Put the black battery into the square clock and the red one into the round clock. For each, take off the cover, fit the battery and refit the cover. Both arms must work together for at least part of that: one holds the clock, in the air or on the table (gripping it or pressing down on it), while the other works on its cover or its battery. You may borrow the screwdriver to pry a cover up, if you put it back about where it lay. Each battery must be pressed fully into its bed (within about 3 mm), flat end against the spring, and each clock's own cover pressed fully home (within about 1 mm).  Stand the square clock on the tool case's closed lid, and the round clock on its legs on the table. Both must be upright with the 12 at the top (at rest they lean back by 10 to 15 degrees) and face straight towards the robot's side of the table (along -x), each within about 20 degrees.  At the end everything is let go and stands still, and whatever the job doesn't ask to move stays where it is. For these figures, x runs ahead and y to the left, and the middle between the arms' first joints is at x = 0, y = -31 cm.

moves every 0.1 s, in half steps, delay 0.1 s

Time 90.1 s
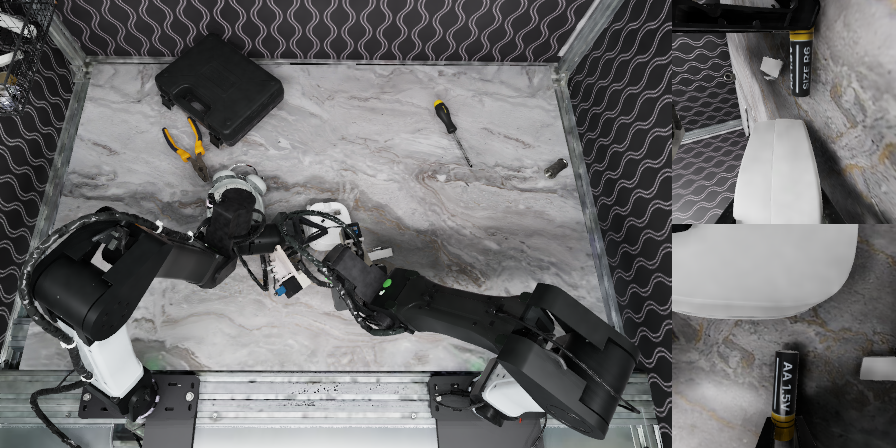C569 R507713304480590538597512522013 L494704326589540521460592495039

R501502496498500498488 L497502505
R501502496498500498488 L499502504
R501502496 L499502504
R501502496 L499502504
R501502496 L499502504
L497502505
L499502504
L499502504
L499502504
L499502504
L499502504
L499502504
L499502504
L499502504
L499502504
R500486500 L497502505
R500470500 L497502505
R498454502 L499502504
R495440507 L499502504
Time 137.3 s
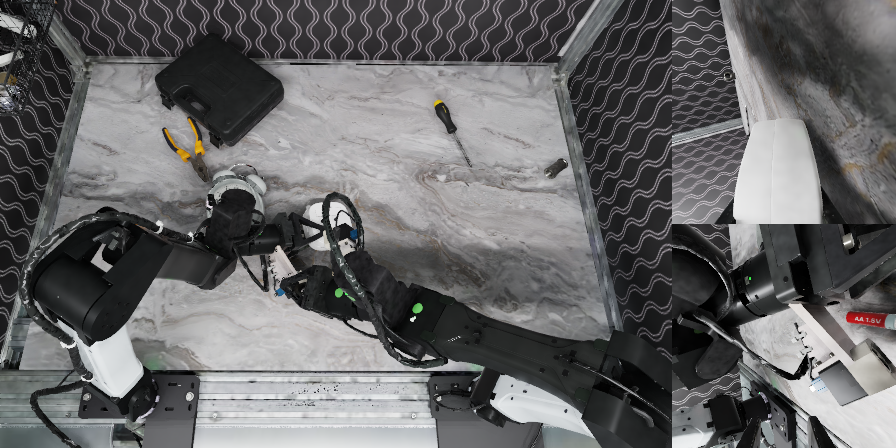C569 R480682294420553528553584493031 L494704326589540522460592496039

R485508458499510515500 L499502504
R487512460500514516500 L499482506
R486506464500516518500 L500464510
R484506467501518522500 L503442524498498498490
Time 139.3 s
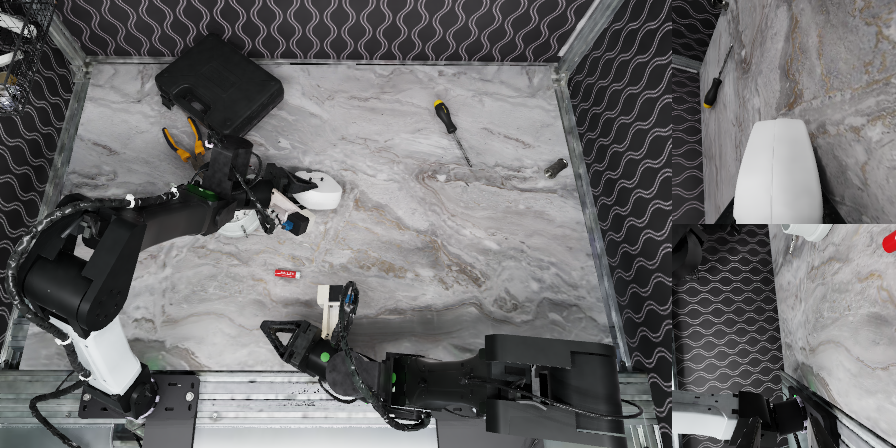C569 R471686278415526546523597488031 L490699345583551524470575441039

R502506498 L546358524540522460490
R502506500 L544364523541522462490
L536376525535518464490
L525382546520512463490
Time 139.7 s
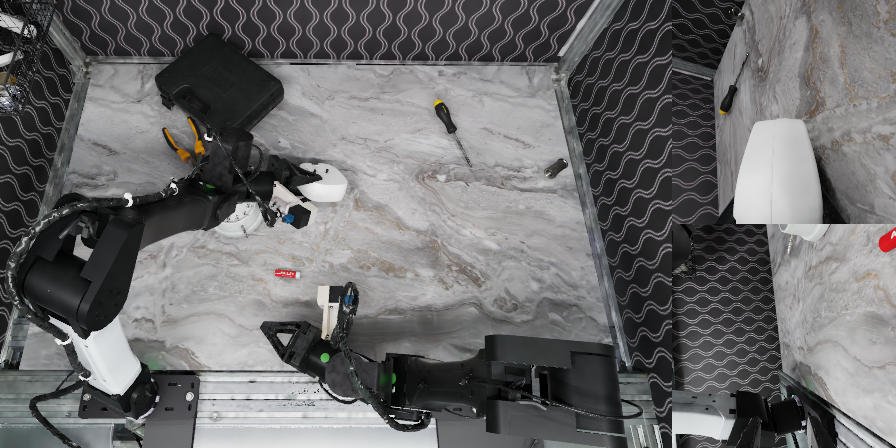C569 R472687278415527546524596488031 L492693347586545523473579444039

L515388568506504462490
L510404572500502465490
L503436569487502470490
L497462562478502474490
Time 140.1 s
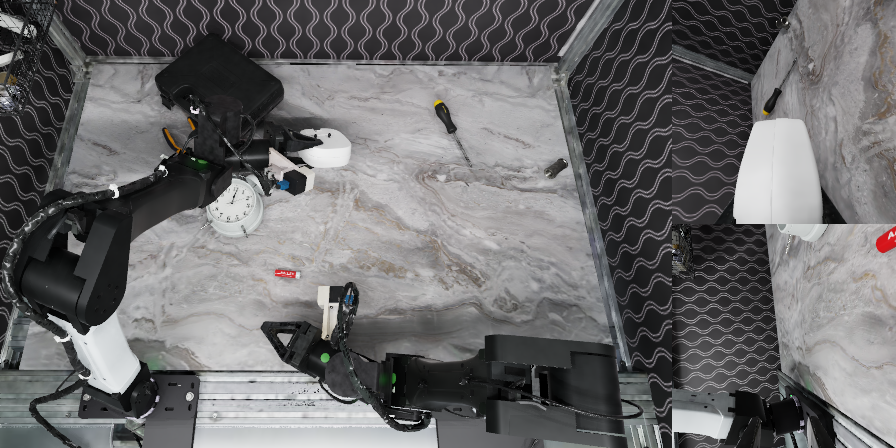C569 R472687278416528546525596488031 L493678358591533526486582444039

L497466560478504474490
L490462564478502474490
L486458567478504474490
L485462563480504474490
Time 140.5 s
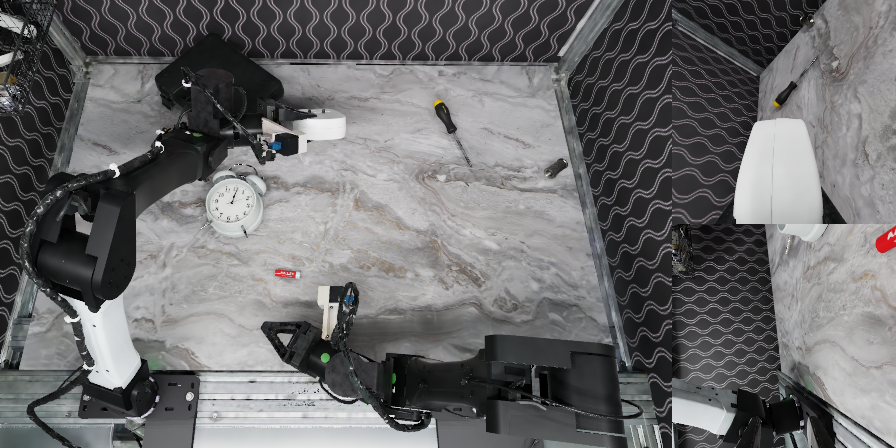C569 R472687278416528546525596488031 L490674370592529525496573431039

L479466562478504474490
L472470559476504475490
L473472555476506477490
L465474555476506477490
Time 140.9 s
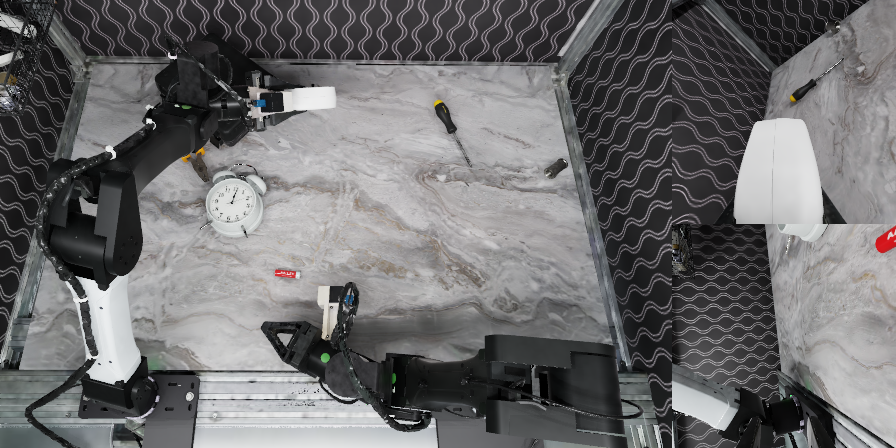C569 R472687278416528546525596488031 L485670382594524526506561421039

L461476554474508475490
L465482547478508476490
L457486546476508477490
L452488543474508477490
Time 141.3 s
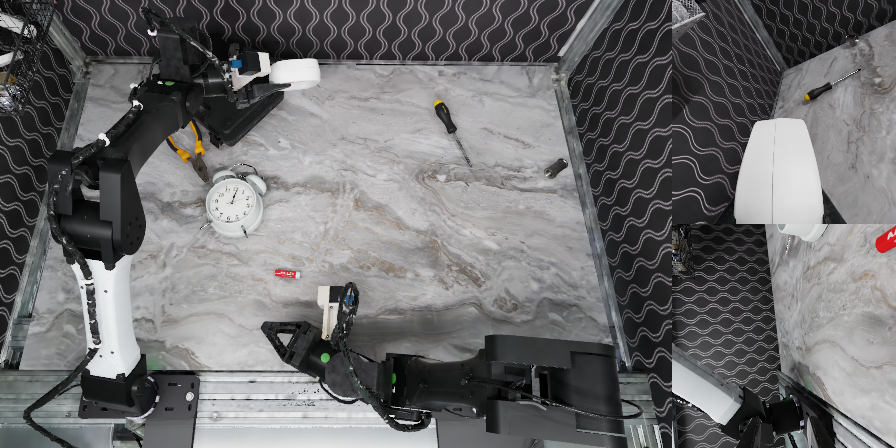C569 R472687278416528546525596488031 L477667393595519526514546412039

L459488536479510478490
L450492534475508479490
L445496531472510477490
L456498524477510481490
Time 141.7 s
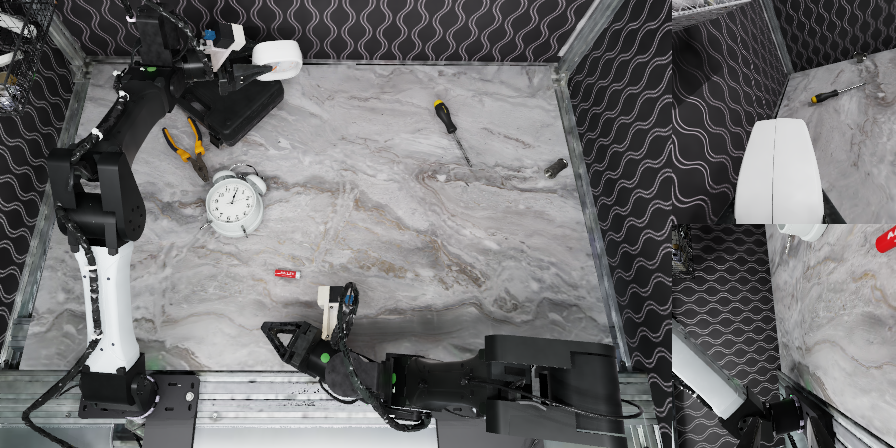C569 R472687278416528546525596488031 L468665401596515525520529406039

L447506520473510479490
L440512517469510478490
L461508509480512482490
L454516506478512482490
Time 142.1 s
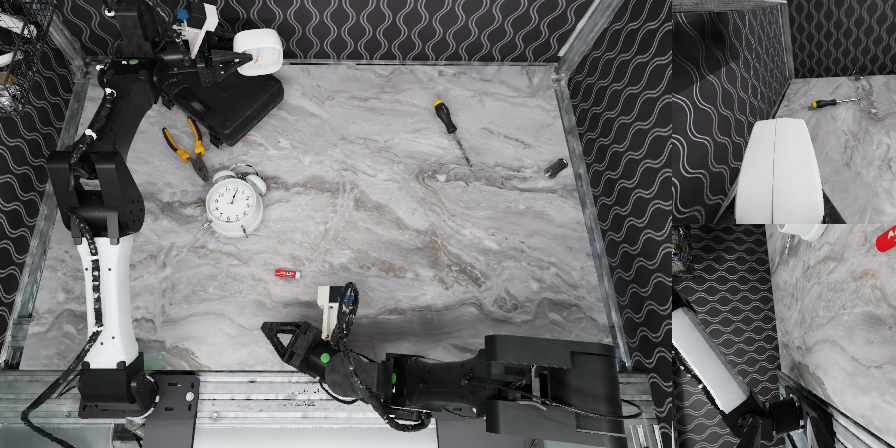C569 R472687277415528546525596488031 L458666406596510524523509403039

L454518504473512481490
L452524505469514480490
L447532502465512479490
L454540498474512483490
